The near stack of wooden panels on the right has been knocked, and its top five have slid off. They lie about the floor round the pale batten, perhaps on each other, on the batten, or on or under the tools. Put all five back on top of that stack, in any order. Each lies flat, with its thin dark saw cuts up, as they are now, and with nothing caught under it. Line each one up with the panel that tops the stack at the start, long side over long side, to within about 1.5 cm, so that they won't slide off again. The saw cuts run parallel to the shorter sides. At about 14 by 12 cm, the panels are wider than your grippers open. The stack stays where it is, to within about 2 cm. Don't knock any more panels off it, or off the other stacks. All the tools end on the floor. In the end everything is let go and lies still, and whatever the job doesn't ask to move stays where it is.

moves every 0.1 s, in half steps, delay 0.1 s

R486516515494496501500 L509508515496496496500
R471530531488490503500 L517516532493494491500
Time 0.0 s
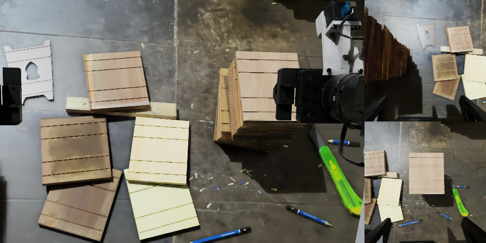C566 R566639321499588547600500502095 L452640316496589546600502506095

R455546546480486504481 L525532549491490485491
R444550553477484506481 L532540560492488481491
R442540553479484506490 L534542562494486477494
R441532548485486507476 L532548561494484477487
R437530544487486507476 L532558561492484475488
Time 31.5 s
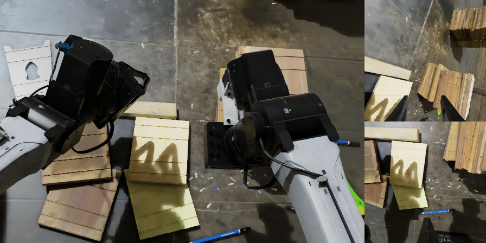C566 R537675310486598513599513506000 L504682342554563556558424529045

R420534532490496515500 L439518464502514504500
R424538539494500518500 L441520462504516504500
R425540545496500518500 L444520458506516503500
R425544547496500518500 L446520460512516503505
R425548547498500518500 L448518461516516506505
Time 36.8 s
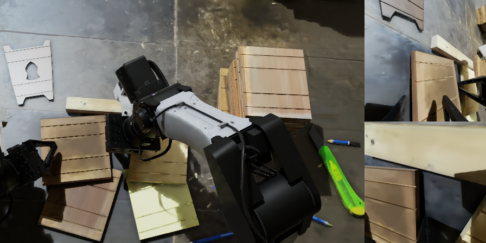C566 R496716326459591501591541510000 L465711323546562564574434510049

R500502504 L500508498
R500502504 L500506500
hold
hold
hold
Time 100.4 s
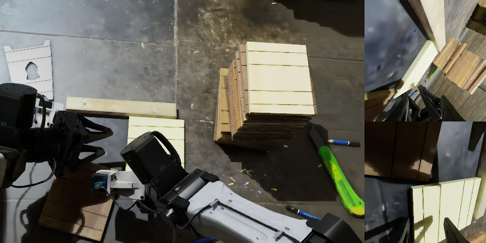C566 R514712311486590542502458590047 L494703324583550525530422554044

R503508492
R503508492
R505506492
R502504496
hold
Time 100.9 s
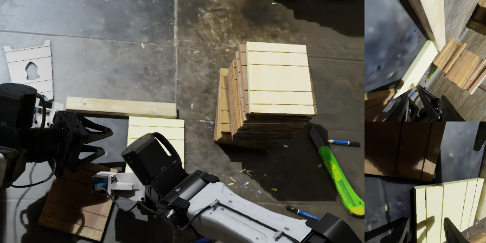C566 R514713310486590541502459591047 L494703324583550525530422554044

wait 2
R501500506
R503502512
R502502518
R500500522
R496498524
R496498524
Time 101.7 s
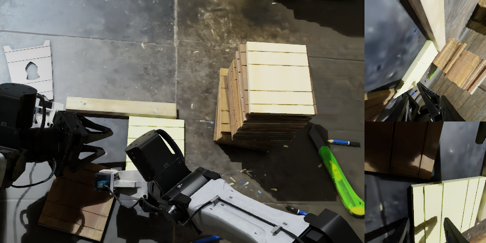C566 R515713312486590541502459591047 L494703324583550525530422554044

R496498522
R498498520
R498498516
R496498516
R497498514
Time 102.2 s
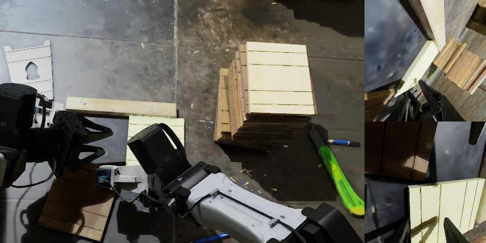C566 R515713313485591540501460592047 L494703324583550525530422554044

R496498516
R496498516
R496496516
R498498516
R498498516
R498492520506502499500
R498488522510504499500
R497484526512504501500
R497480530514504501500
R499476534518506502500
R498470538520506504500
R496464540522506504500
R494458544524506504500
R491452547525508507500
R489444551527508507500
R489426551527508507500
R489408549525506507500
R491394551523506506494
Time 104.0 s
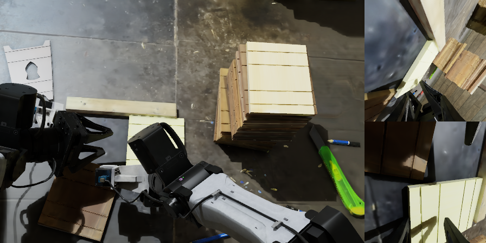C566 R515712314484590540501460591048 L494703324583550525530422554044

R491390551524506504494
R494394556522508504489
R498398562522508502492
R501404570522508502494
R504408579522508500500
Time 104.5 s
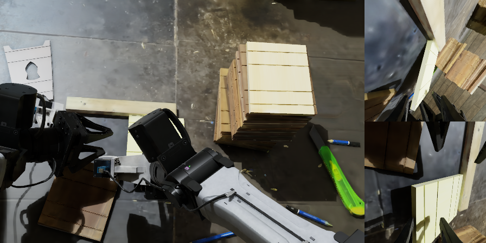C566 R515700315485591538501462592036 L494703324583550525530422554044

R503422573524508500500
R501438566526508501500
R502456559524508500500
R503462555524508500500
R501462554524508500500
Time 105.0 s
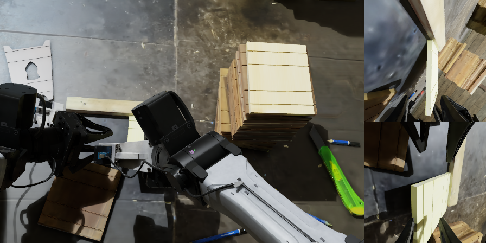C566 R515695317484591538501462592035 L494703324583550525530422554044

R501462554524508500500
R501462554524508500500
R501462554524508500500
R501462554524508500500 L530504505
R503462555524508500500 L556508508
R501462554524508500500 L559510510
R501462554524508500500 L557506518
R501462554524508500500 L545496533506492499500
R503462555524508500500 L543492536506490499500
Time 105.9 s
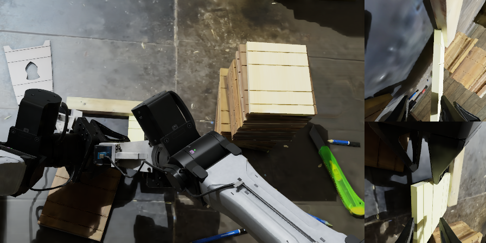C566 R515695317484591538501462592035 L502706322584551521532424556045

R503462555524508500500 L539492534506492499500
R501462554524508500500 L527492527506494499500
R501462554524508500500 L523492526506494501500
R503462555524508500500 L522492524506494501500
R503462555524508500500 L526494523506494501500
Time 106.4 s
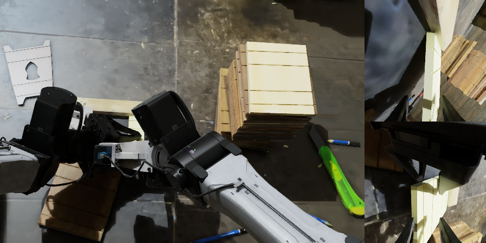C566 R515695317484591538501462592035 L508706324583550523531423556045

R501462554524508500500 L526496521506496501500
R501462554524508500500 L518496520504496500500
R501462554524508500500 L512492519506496499500
R503462555524508500500 L508490519506496499500
R503462555524508500500 L502492516506496499460
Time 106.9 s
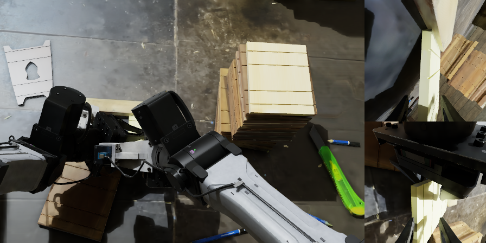C566 R515695317484591538501462592035 L510706325583550523531423556045

R501462554524508500500 L499492514504496500460
R503462555524508500500 L499492512504496500476
R503466553524508500500 L499498508504496502485
R503468553524510500500 L499500508504498502485
R503468553524510500500 L499500508506498505485
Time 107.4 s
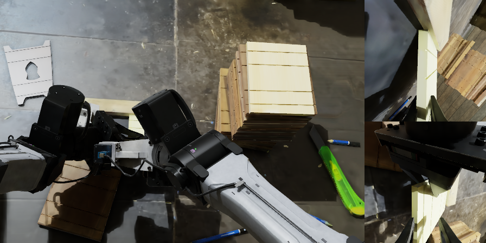C566 R515694317484591538501461592035 L510705326584549524529423556016

R503468553524510500500 L499500508506498505490
R503470553524510500500 L501500508506498505490
R503470553524510500500 L499500508506498505490
R503470553524510500500 L499500508506498505490
R503470553524510500500 L499500508506498505490
R503470553524510500500 L499500508506498505490
R501480526518508500500 L499500508506498505490
R500492502512506499500 L499500508506498505490
R500502476508504499500 L499500508506498505490
R503514454502502498500 L499500508506498505490
R500514438498502498488 L497498510506496505490
R498504436500504500488 L495504512503494506488
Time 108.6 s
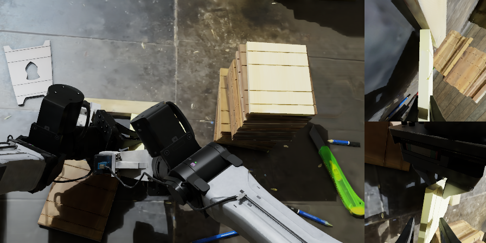C566 R515696313485590540500460591032 L511703326586546523529420553012

R499500428498504500484 L490506503493492509491
R503510412492502499490 L490496501491490509491
R508514418490504497492 L490474499491490507491
R510504439496508498500 L490456497491490507491
R533476475496524500500 L488442515496488504492
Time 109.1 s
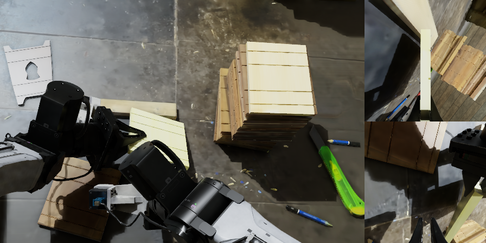C566 R514697300483590539498460592011 L510701326584548525530420552010

R556454502496540504500 L488428537504486500492
R579432516495552506500 L488410563515484495492
R585416519495556508500 L484400577521480494492
R586418509493554509500 L483390585527480495492
R589430497491552509500 L487384585531480495492
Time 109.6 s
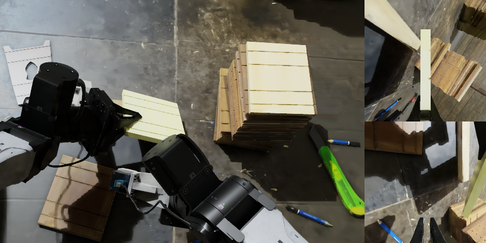C566 R524688301490591541522462590010 L508690333580549533528419552010

R584444486489548509500 L494384578531482495492
R574452481489544509500 L497386572533484495492
R556462482491536507500 L498402558529488495492
R550464481493534509500 L503398555529490495492
R550464481493536509500 L509392555533490495492
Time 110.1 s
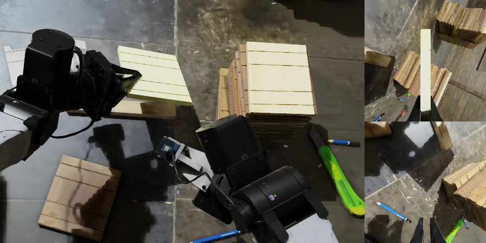C566 R539679302497592539550467580010 L507676346577543547523412542010

R546464482495534510500 L511396551531492495492
R544464484497536512500 L521394548535492495492
R544468482497536512500 L530396545534494497492
R538472484499534510500 L534408538530496497492
R536472483499534512506 L549410533530498497492
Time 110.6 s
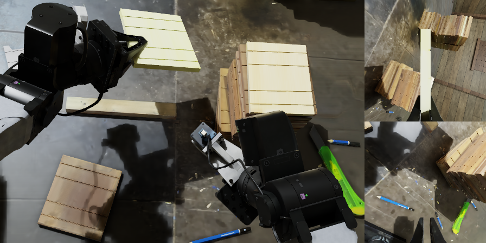C566 R549675300502593536569473567010 L509661354575535557521407530010

R536472483499536512506 L555418530528498497492
R535472487501534512500 L554428525526500499492
R531474489501534512505 L562428518526500497492
R531476489501536512505 L569430513524500496492
R527478489501532510500 L565436511522500496492
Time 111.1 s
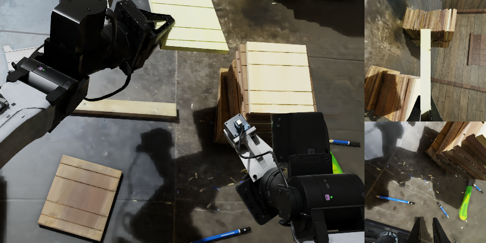C566 R557672298504594534584478550019 L520651358575529559522404518010

R527480491501534510505 L572440501522502496492
R527482493501536512500 L575446497520504496492
R525482494503534512500 L569450497519502496492
R526482497503536512500 L573456489517504496492
R526484499503538512500 L574460483515504495492
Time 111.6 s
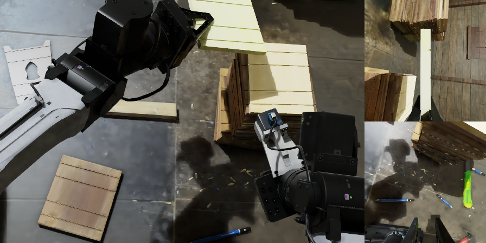C566 R563671297506594533594483529024 L534647355578525558524403510010

R524484500503534510500 L568462485515502495492
R524486502503536510508 L570470479513504495492
R526488505503538512508 L571476473513504495492
R524486504503534510505 L561476478511502493492
R527490509505538511500 L563484474511502493492
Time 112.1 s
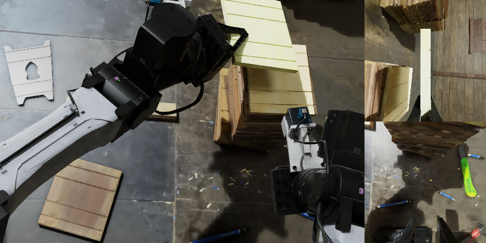C566 R570672297508595530599490505032 L549648348580526554527404507010

R527492513505540511500 L559484478511502493492
R525490513505536509500 L548478487511500491492
R524492517507536509500 L539480492511500489492
R526494519507534509500 L528478497511498487492
R526494519507534507500 L526478499512498485492
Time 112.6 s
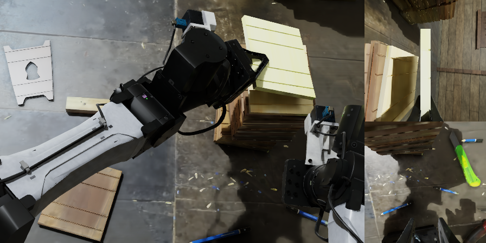C566 R575674298508596526599496483032 L557654343580529552530405507010

R518492518508526505500 L520478498511498487492
R515494516508522503500 L516482500509498487492
R513498513506518503500 L512484503507498489492
R513502511506518503500 L510482505507498489492
R511508511504516504500 L510482503507498491492
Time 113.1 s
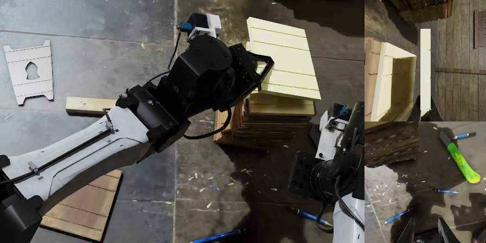C566 R578675300509596526596499471032 L559654342581527552529404505010

R509510509502516504500 L508484503507500491492
R509512509502516504500 L508484503507500491492
R507510507502514502500 L510484503505500490492
R506504503502512502500 L510484501507500491492
R504500502502508500500 L510482501507500489492
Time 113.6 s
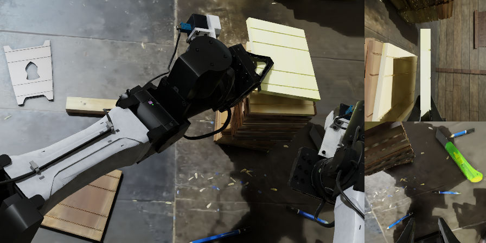C566 R579677301509596526594501465032 L559655343581527552529404505010

R504498502502506500500 L510480503507500489492
L510480503507500489492
L508480501505500490492
L506484501503500492492
L504488498
